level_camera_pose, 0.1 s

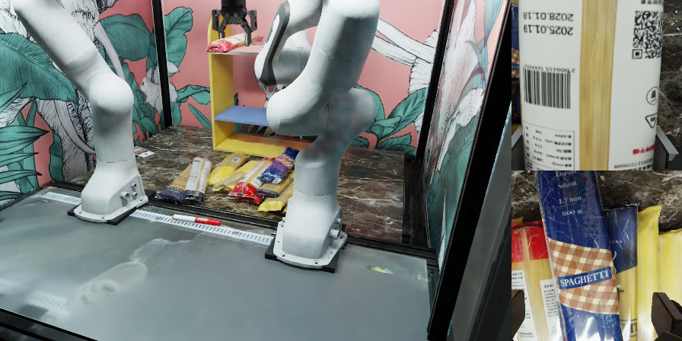R 113 419 1235, 1 99 14, 85 6 -53, 85. L -64 138 1277, 2 100 5, -94 0 35, 75. Camera 598, 0 41 91, 100 0 0
R528605559501599514585506447085 L484534569502600505406500535075

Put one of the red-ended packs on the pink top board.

R525612560499599515591507458085 L487533577502600504406500535035
